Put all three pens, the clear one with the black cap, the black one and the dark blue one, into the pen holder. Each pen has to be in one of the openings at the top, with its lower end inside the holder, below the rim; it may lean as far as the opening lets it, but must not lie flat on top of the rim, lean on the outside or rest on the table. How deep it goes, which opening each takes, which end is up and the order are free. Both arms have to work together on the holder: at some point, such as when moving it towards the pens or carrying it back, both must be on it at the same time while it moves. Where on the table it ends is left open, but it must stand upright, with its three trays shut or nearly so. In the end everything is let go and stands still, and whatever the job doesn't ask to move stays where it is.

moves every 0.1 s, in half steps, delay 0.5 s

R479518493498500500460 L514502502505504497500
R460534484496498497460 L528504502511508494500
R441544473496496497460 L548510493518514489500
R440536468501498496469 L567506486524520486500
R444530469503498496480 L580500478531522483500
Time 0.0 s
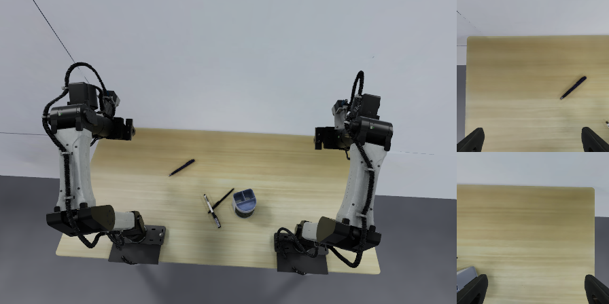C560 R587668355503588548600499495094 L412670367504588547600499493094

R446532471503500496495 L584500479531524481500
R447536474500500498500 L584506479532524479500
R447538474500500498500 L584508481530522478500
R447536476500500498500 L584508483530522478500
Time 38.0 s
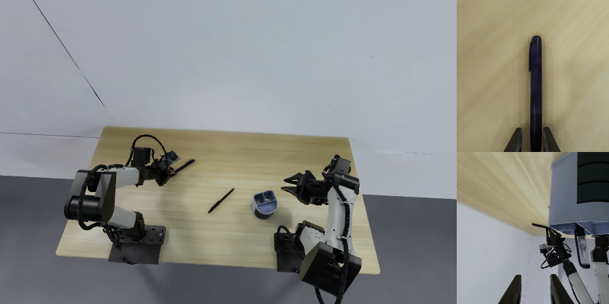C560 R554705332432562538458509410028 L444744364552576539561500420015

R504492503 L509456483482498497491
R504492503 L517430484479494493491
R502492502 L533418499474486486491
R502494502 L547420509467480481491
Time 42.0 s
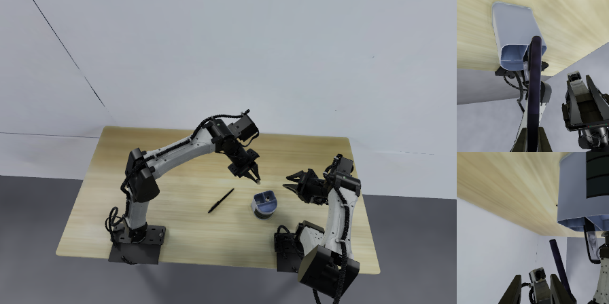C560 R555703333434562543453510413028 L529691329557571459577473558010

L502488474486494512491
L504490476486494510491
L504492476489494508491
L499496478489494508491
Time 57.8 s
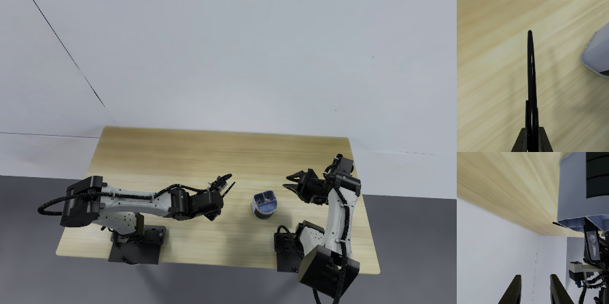C560 R555703333434562543453510413028 L494725323541583538579489439011

L509452483444460511490
L507456483443460513490
L509456479443462513490
L509458479442462511490
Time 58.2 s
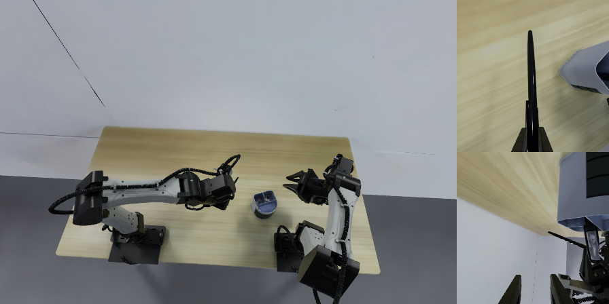C560 R555703333434562543453510413028 L501713323536590525588476458011

L509460479442462511490
L511462479442462511490
L514464478441462513490
L514468478439462513490
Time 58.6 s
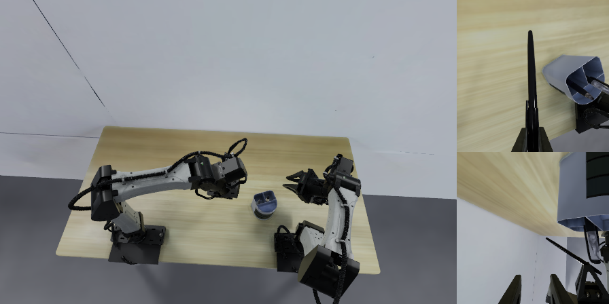C560 R555703333434562543453510413028 L508704324534593511593469481011

L514470478439462513490
L514472478440462511490
L516474478440462511490
L519476479440462511490
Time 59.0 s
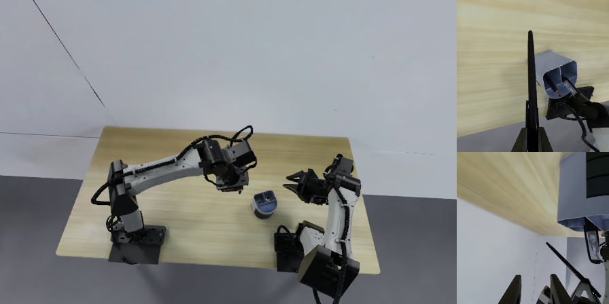C560 R555703333434562543453510413028 L515696324535594496594465505011

L523476481438462509490
L525480484438464509490
L524482486438464509490
L528482488443466505490
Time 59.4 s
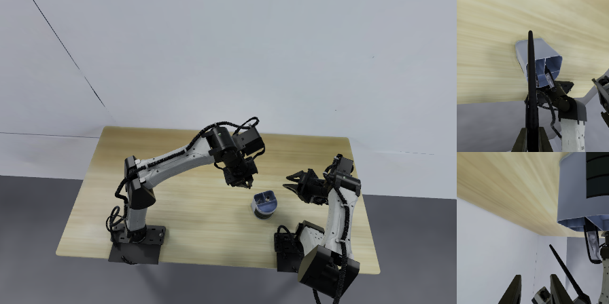C560 R555703333434562543453510413028 L522690324538591482590468529011

L528486488447470504490
L518488489457478503490
L516494490463482502490
L515500492465482503490
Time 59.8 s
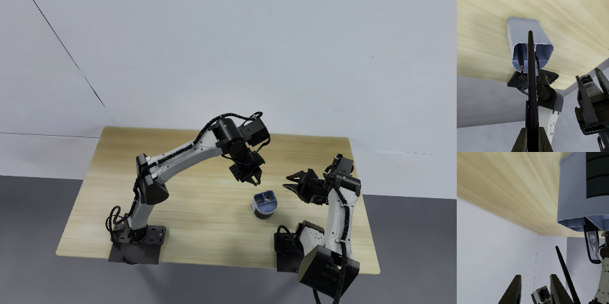C560 R555703333434562543453510413028 L528687325544585469583476551011

L515496492470486499490
L513494492474488496490
L509496491481492495490
L505496491484494496490
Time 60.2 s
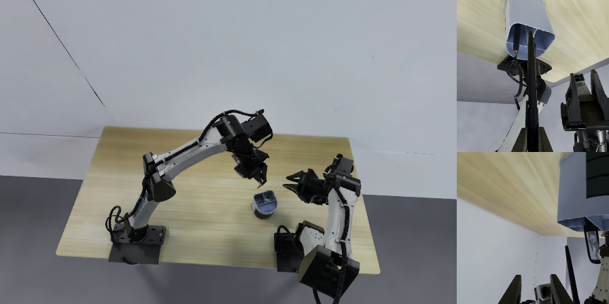C560 R555703333434562543453510413028 L532685324548578460575488565011

L500486490489498494490
L496480489491500493490
L492480487491500495490
L490478484491500495490
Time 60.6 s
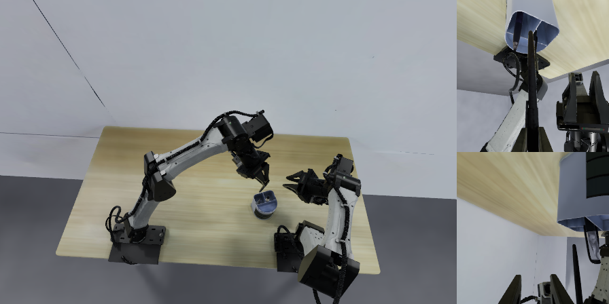C560 R555703333434562543453510413028 L535687324550575456570494571011

L490468486493500493490
L492462487493500493490
L492458487493500491490
L492460489493500493490
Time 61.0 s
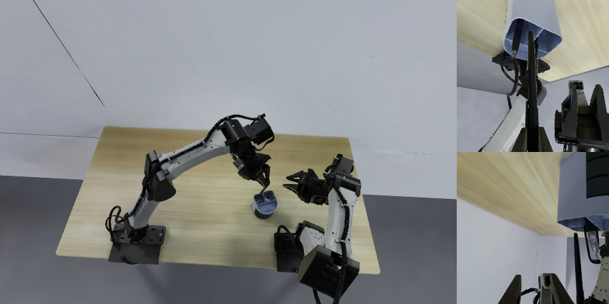C560 R555703333434562543453510413028 L536691324549575456569497572011

L492460489493500493490
L492466489493502493490
L493474491495502495490
L495486495
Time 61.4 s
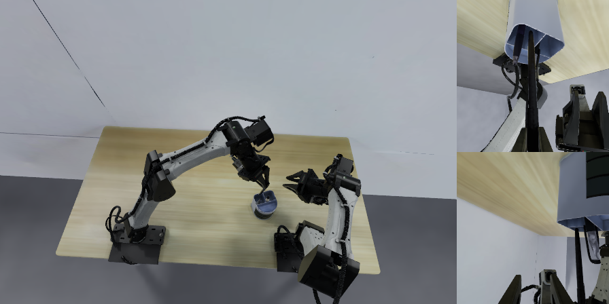C560 R555703333434562543453510413028 L535693324549575455569498572011

L496496499
hold
L496502501
L496504501
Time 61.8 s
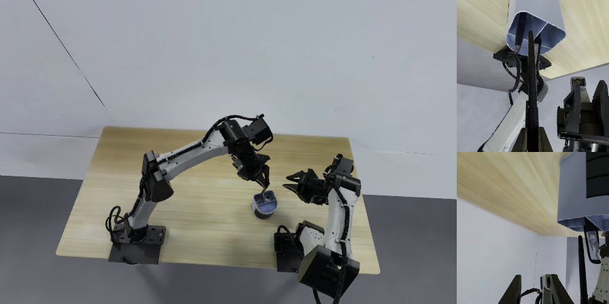C560 R555703333434562543453510413028 L535689323551572454569497572011

L496506501
L498506500
L500504500
L500504500
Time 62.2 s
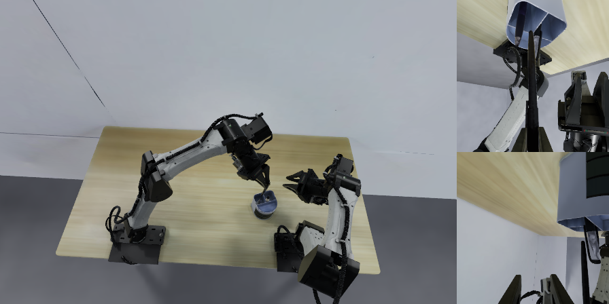C560 R555703333434562543453510413028 L535687322552571453570496572011

L500504500
L502504500
L503508509506500499490
L502512514513500496490
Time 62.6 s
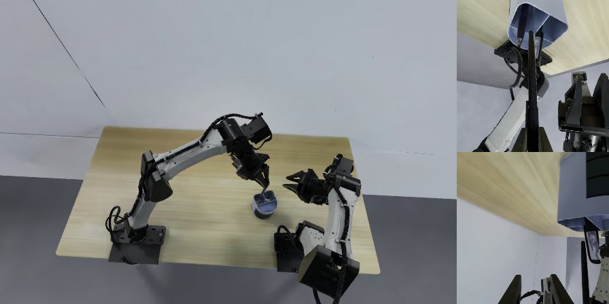C560 R555703333434562543453510413028 L535687322552571453570497572011

L503522517513502494490
L501532518513500492490
L507540519514502490490
L513544520514502488490
L517548519514502486490
L517554519514502488490
L516552517512502488490
L515548519512502488490
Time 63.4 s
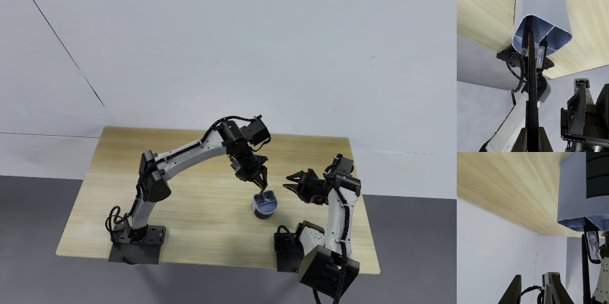C560 R555703333434562543452510413028 L533691322550572452569499572011

L514546516512502490490
L512544516509502491490
L512542514509502493490
L510544514509502495490
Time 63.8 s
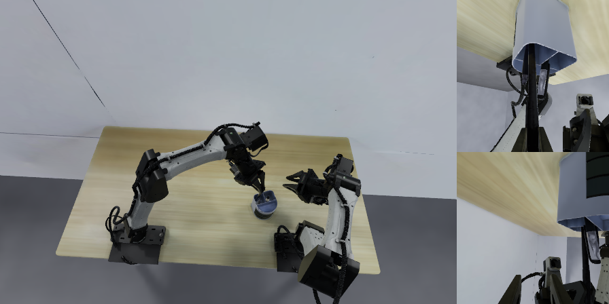C560 R555703333434562543452510413028 L533700323550573452570500572011

L510546512507502497490
L508550511506502499490
L508554511
L506562511
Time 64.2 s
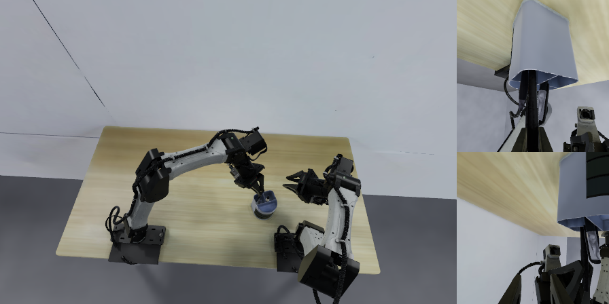C560 R555703333434562543452510413028 L533707323550573452570499572011

L506566511504502503490
L504566511
L506558511
L505556509
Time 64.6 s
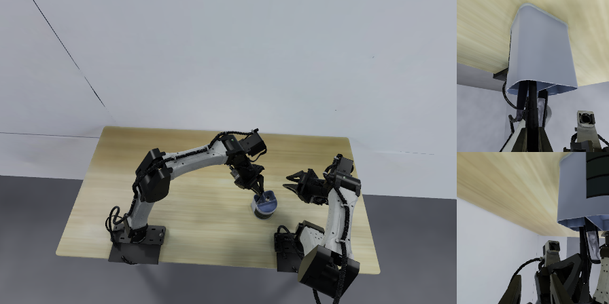C560 R555703333434562543452510413028 L533709323550572453570498572011

L505528507504500499518
L505504507505500495518
L505504507505500497514
L505506505
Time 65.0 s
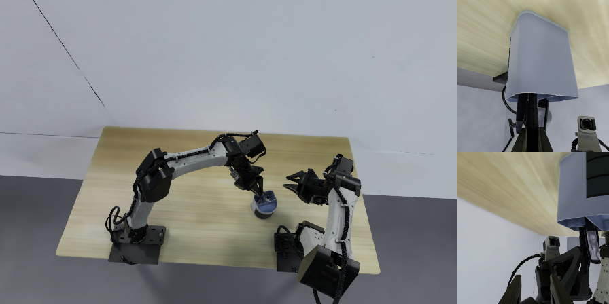C560 R555703333434562543452510413028 L533712324550572453570498572011

L505506505
L505506505
L505506505
L505506505
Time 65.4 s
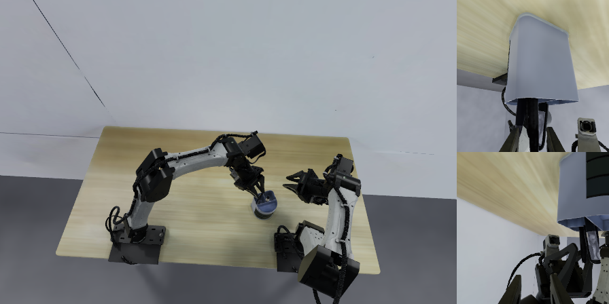C560 R555703333434562543452510413028 L533713324551572453570498572027

L505506507
L503506505
L501506504
L500506502
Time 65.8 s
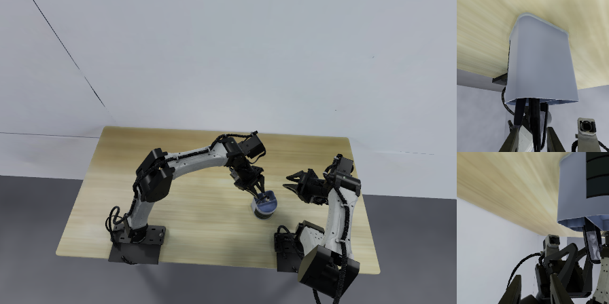C560 R555703333434562543452510413028 L533713324551572453570498572027

L500504502
hold
hold
hold
